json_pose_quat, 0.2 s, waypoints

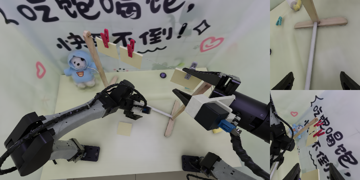R 191 -68 495, 55 81 -20, 62 -23 75, 52. L 236 7 106, 8 -70 -71, -94 19 -29, 80. Camera 46 29 754, 41 4 -91, 9 -100 0
{"right": {"position": [0.191, -0.068, 0.495], "rotation": [0.034, -0.466, -0.620, -0.631], "gripper": 0.052}, "left": {"position": [0.236, 0.007, 0.106], "rotation": [0.188, 0.542, -0.748, 0.333], "gripper": 0.080}}

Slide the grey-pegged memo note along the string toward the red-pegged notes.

{"right": {"position": [0.188, -0.103, 0.500], "rotation": [0.182, -0.553, -0.577, -0.573], "gripper": 0.046}, "left": {"position": [0.243, -0.001, 0.191], "rotation": [0.204, 0.656, -0.606, 0.402], "gripper": 0.085}}
